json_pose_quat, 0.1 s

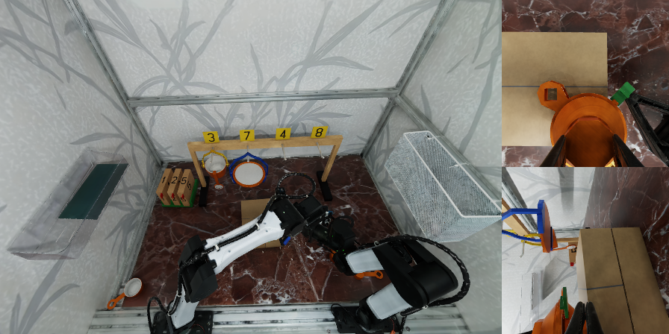R 318 -108 109, 65 74 -18, -11 -13 -98, 0. L 279 -42 171, 48 3 -88, 8 -100 1, 42. Camera -54 50 869, 65 1 -76, -2 -100 -3
{"right": {"position": [0.318, -0.108, 0.109], "rotation": [0.600, -0.718, 0.269, -0.228], "gripper": 0.000}, "left": {"position": [0.279, -0.042, 0.171], "rotation": [0.006, -0.967, -0.041, -0.250], "gripper": 0.042}}

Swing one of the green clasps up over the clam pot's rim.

{"right": {"position": [0.324, -0.099, 0.107], "rotation": [0.598, -0.719, 0.271, -0.228]}, "left": {"gripper": 0.000}}
